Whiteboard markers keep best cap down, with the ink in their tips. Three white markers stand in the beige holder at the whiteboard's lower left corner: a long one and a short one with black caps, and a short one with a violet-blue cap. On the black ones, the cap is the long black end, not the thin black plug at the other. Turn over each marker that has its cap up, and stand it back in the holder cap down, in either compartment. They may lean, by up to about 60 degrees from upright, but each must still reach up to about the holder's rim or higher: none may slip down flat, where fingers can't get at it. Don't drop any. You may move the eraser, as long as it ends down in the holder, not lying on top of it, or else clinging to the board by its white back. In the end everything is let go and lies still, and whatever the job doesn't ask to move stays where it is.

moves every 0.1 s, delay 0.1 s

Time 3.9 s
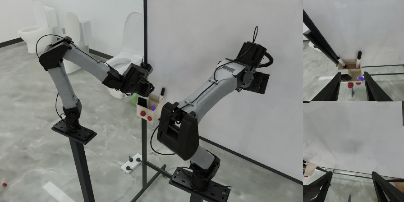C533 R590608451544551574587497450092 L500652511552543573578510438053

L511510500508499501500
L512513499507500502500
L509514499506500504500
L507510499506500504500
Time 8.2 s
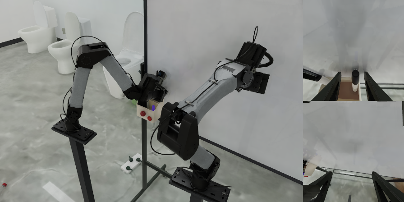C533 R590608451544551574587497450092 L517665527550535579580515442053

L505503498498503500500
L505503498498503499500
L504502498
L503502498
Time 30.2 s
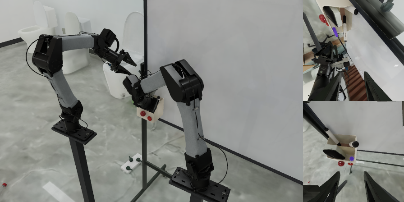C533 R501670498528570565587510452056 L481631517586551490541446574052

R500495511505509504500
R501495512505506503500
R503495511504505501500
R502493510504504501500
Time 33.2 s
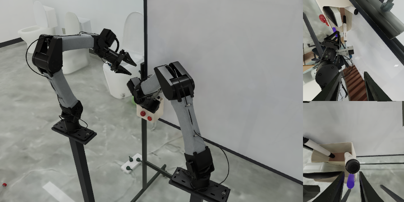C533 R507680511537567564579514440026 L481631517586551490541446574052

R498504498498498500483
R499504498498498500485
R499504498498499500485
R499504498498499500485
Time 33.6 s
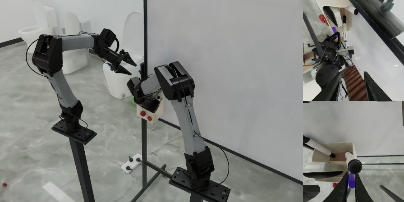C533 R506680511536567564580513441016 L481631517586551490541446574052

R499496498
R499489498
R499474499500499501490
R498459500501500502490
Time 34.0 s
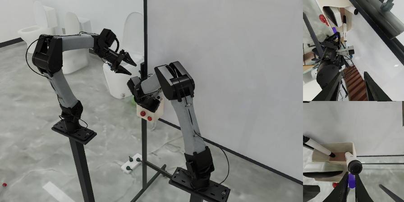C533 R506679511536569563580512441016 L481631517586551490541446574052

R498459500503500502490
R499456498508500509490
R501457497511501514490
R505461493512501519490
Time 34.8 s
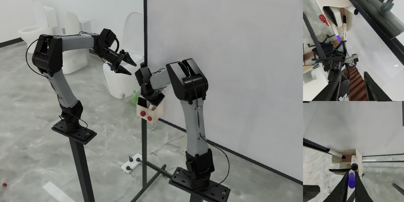C533 R508666509518567572575538446016 L481631517586551490541446574052

R505476488512502526490
R505476488512502527490 L501501498503499499500
R505478487511502527490 L502503495506499498500
R505479487511501527490 L503509488512498496500
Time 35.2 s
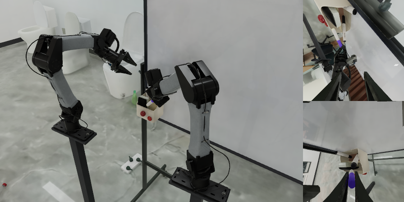C533 R510662507502560580562562451016 L481630518586550492540443572052

R504479487511501527490 L503513482516496496500
R504479486511501527490 L503516478517495496500
R503479486510501527490 L502518480517493496500
R504480486510500527490 L502521483517492496500
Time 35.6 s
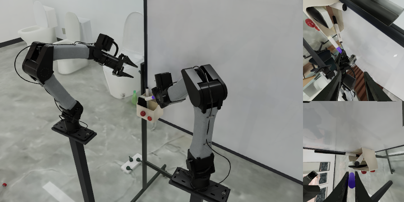C533 R512657504487547587540583461016 L484633512591540503532423555052

R504480486510500527490 L502521485517491496500
R504481486510500527490 L502521487518491496500
R503482486509500526490 L501520489517491497500
R502485488506500520490 L499517495512491499500
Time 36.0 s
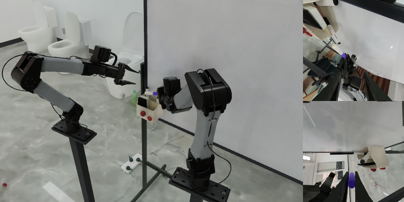C533 R514653502479533592520594471016 L486637505594531512524411539052

R503486489505500518490 L500515499510491499500
R503484490506500517490 L502511501511492498500
R504484491506500516490 L503512499510493499500
R503487491505500515490 L502512500509494500500
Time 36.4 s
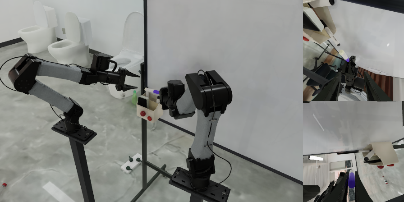C533 R515651500474523594505597477016 L487640503595525519519406530052

R503488492504500513490 L503511502507495500500
R502492492503501511490 L504511504504495501500
R503493493502501510490 L505511503503496502500
R503495494502501508490 L503509502502497502500
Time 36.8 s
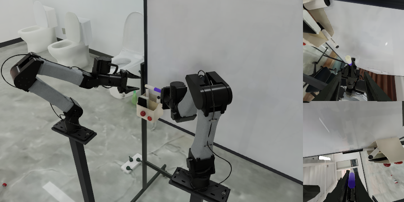C533 R515648499472515595494598482016 L489641503595522523517404524052

R502497494501500505490 L501508502502497501500
R502499495500500504490 L499505501502498501500
R502500496 L498506500
R502499496 L498506499
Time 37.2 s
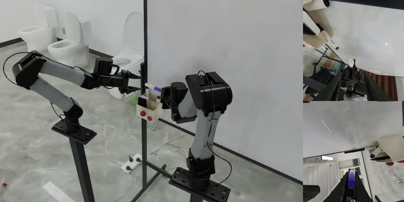C533 R515647499471513595491598484016 L490642504594522524517404524052

R502499496 L498506499
R502498497 L499505499
R501496498 L499502500
R501495499
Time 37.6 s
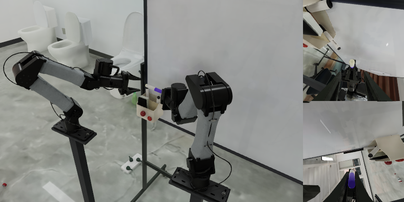C533 R516648498471514595489598482015 L490643503594524525518404523052

R501495499
R500495499
R500496499
R500498500
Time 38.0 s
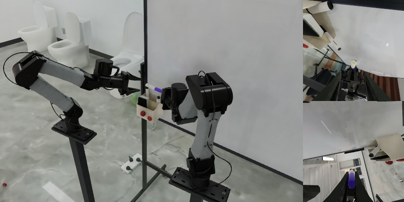C533 R516647498471513595488598483015 L490643504594524526518404523052

hold
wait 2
L509500501501500501500
L517501502
L517501504501500502500
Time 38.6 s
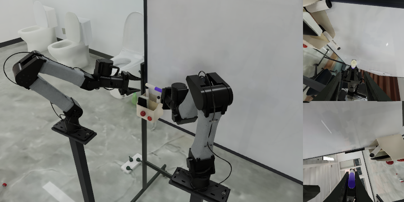C533 R516647498471513595488598483015 L491644503594524525518404522052

L517497507
L517488509503499499500
L517488508503499498500
L514490507502499498500
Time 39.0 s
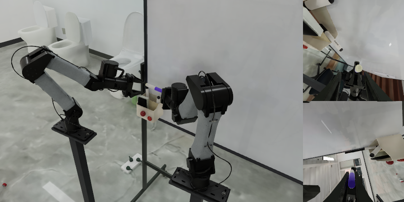C533 R516647498471513595488598483015 L495647504593527525522405522052

L513491507
L513491507
L513490507
L513490506
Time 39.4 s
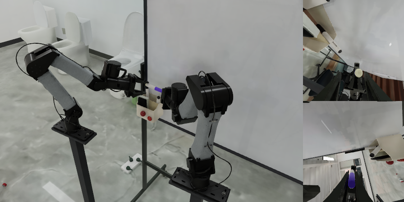C533 R516647498471513595488598483015 L497648504593527525522405522052

L512490506
L510490505
L508489505
L507489505
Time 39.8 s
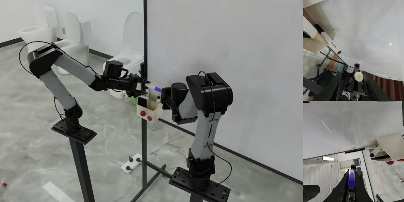C533 R516647498471513595488598483015 L499648505593528525522405522052

L507489505
L507489505
L507489504
L505491503
L503496502
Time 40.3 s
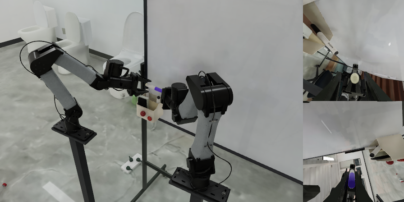C533 R516647498471513595488598483015 L500646506593526525521404521052

L501499501
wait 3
L498499502
L496499504
L496499503500500500460
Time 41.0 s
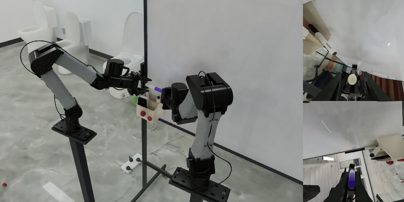C533 R516647498471513595488598483015 L501645506593525526520404521052

L497499502500500500460
L497499502500500500470
L497498502500500500485
L497499502500500500486
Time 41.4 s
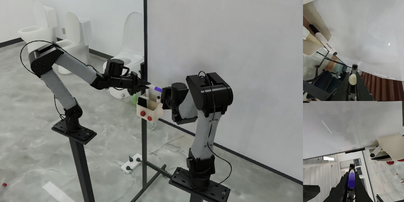C533 R516647498471512595488598484015 L501646506593526526521404521015

L497498502500500500486
L497499502500500500486
R500500500500500499538 L497498502
R500501500500500499538 L498499502
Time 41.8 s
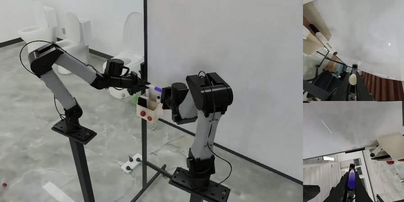C533 R516647498471512595488598484027 L500646506593526526521405522015

R500500500500500499525
L500501498
L501501498
L500501498
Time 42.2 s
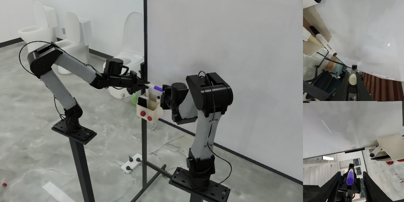C533 R516647498471512595489598484052 L500645507593526526520404521015

R503498488 L500501498
R507497476 L500501498
R510495467 L501501498503502501490
R510494468 L501501498505503503490
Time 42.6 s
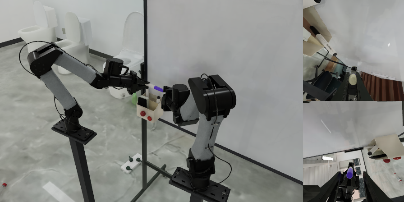C533 R517647493471513595489598483052 L500645507593526526520404521015

R508496477 L501501498505502503490
R505498488 L502500498510504505490
R503501496 L503497500516506507490
R502503498 L504495501521508510490
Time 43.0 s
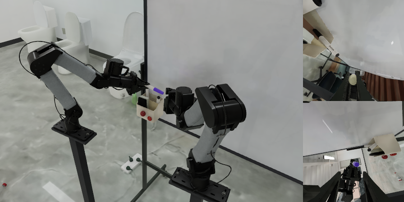C533 R519644486471512595489598484052 L499647507592529526526405514015

R502503498 L505494500524509510490
R502503498 L505493499525510510490
R502503498 L505494499525510511490
R502502499 L505494500526510511490
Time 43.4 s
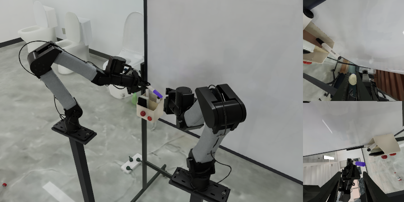C533 R519645486471512595489598484052 L500647507590536524538408492015

L505493500526510510490
L505495500526509511490
L505497500526509512490
L505497502526509512490
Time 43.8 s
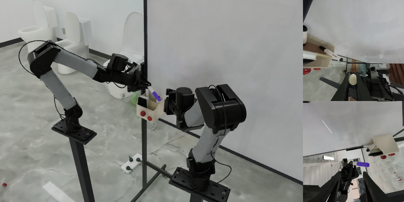C533 R519645486471513595489598484052 L501647506588541523546418467015

L505497503526508512490
L505499503526508512490
L505501503526508513490
L504502504526508514490
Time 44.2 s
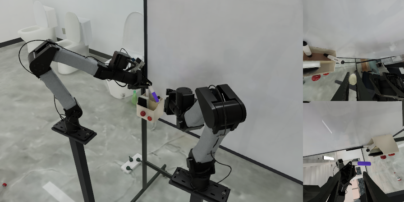C533 R519645486471513595489598484052 L501646506586545524550434444015

L504502504526507514490
L505501504526507513490
L505502504526507513490
L504503505526507514490
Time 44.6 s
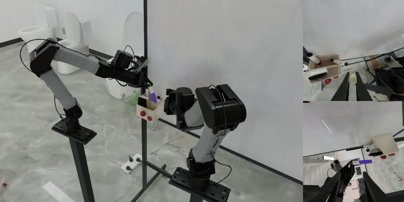C533 R520645486471513595489598484052 L502646506583549528551457425015

L504503504526507514490
L504502505526507514490
L504502505525507515490
L503502505525507515490
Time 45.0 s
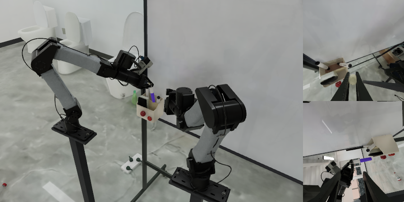C533 R520645486471513595489598484052 L503646507579552533547483413015

L504501504525507514490
L503505504524507513490
L503509504522506513490
L502509504516503510490
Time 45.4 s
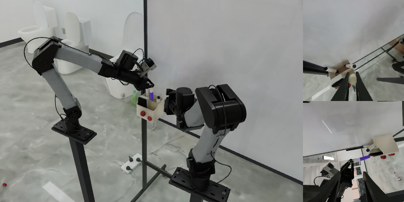C533 R520645486471513595489598484052 L503646507576553538539509408015

L502510503511501507490
L501511503507500504490
L500515502504500504490
L498520501502499505490
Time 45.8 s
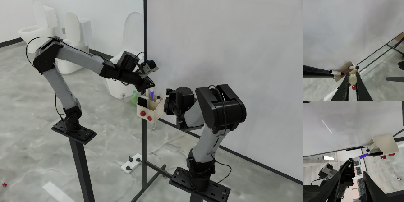C533 R520645486471513595489598484052 L504646508575551541536521409015

L497521500501499505490
L496520500500499505490
L496517499500499504490
L497516499500499504490
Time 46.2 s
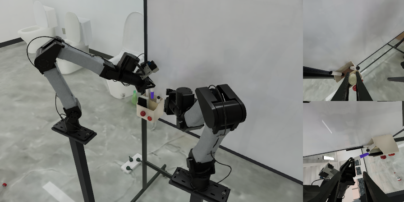C533 R520645486471513595489598484052 L505647509575551542535523409015

L497516499499499504490
L497516499499499504490
L497513499499499503490
L498508499
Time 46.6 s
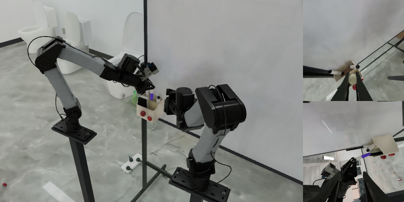C533 R520645486471513595489598484052 L504650508573553542534524409015

L499503500
hold
hold
L501504499499499501490
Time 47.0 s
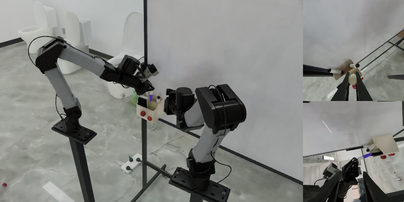C533 R519645486471513595489598484052 L504651508573554542535524409015

L502508499
L502514499499499502490
L501518500
L500522500
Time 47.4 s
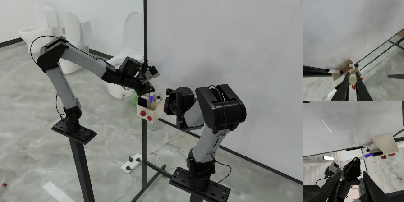C533 R519645486471513595489598484052 L504654508572555542534525409016

L499522500
L500525500
L501526501
L501530501
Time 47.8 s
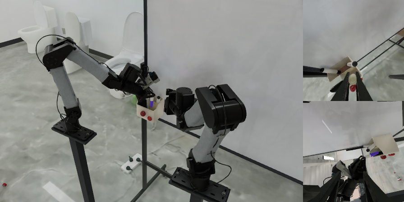C533 R519645486471513595489598484052 L505661508572554543535525410016

L501530501
L500521501
L500518501
L501514502
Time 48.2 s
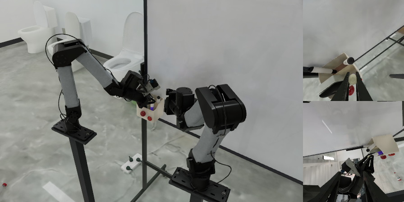C533 R519645486471513595489598484052 L505670508572555543535525410016

L500515502
L499514502
L500510502
L500508502
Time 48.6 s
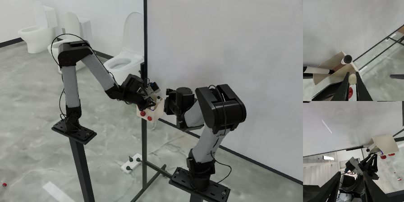C533 R519645486471513595489598484052 L506675509572555543535525410016

L500509502
L500510502
L500510502
L499507502
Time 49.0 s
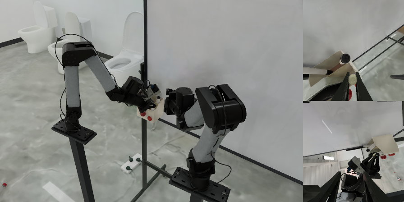C533 R519645486471513595489598484052 L506677509572555543535525410016

L499503502
hold
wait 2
L501502501
L502504501
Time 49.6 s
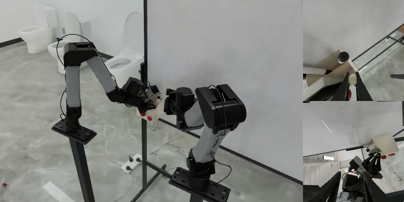C533 R519645486471513595489598484052 L506679509571555543535525410016

L501506501
L501507501
L500504501
L499503501
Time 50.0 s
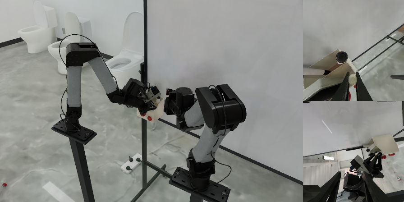C533 R519645486471513595489598484052 L507680509572555543535525410016

L499501501499500500540
L500501501500500500540
L500501501500500500528
hold
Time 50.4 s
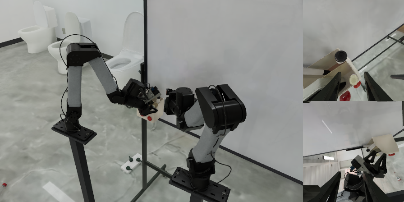C533 R519645486471513595489598484052 L507680509572555543535525410054

hold
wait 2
L496498499
L493495496
L485485491
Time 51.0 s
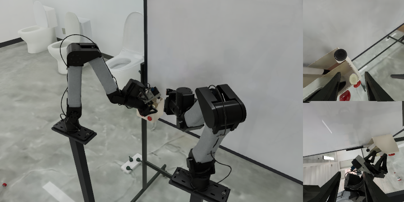C533 R519645486471513595489598484052 L506681509571556543534525410056

L479473487
L478459484501500496500
L479454482501500495500
L485460486501499495500
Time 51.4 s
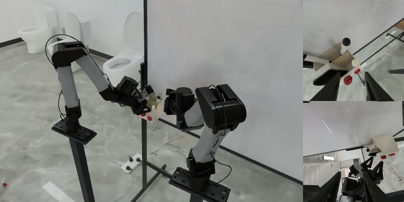C533 R519645486471513595489598484052 L497676505569559541533525409056

L490468491502499495500
L495483495501499498500
L498490497
L500493497
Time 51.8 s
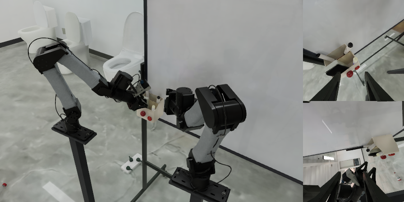C533 R519645486471513595489598484052 L494668502571557542534524409056

L501492498
L501491498
L501491498
L502492498
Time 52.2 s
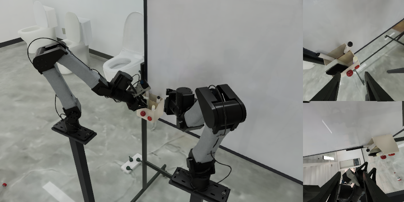C533 R519645486471513595489598484052 L493668502571557542534524409056

L502494499
L501496500
L501496501
L502497501
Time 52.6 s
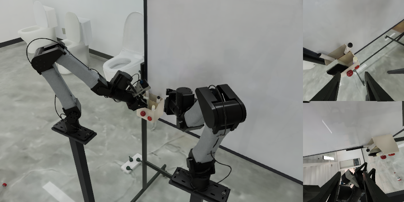C533 R519645486471513595489598484052 L493667502571556542535525409056

L502498500
L502498500
L502498500
L502498500
L502498500
L502499500
hold
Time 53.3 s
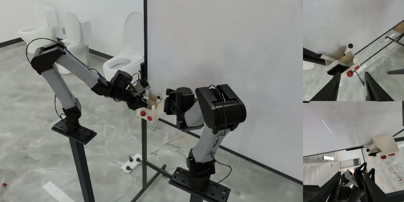C533 R519645486471513595489598484052 L494666502571556543535525410056

hold
hold
hold
hold
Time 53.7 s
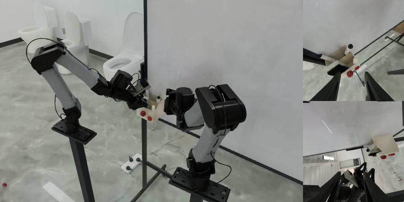C533 R519645486471513595489598484052 L494666502571556543535525410056

hold
hold
hold
hold
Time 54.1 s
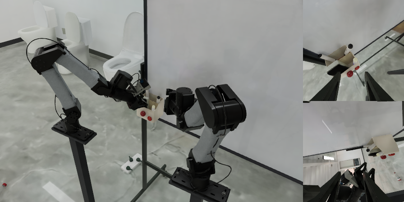C533 R519645486471513595489598484052 L494666502571556542535525409056

hold
hold
hold
hold
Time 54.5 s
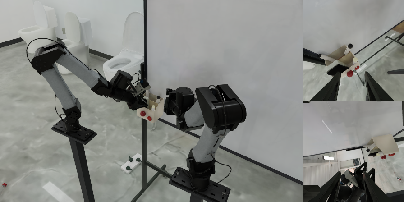C533 R519645486471513595489598484052 L494666502571556542535525409056

done
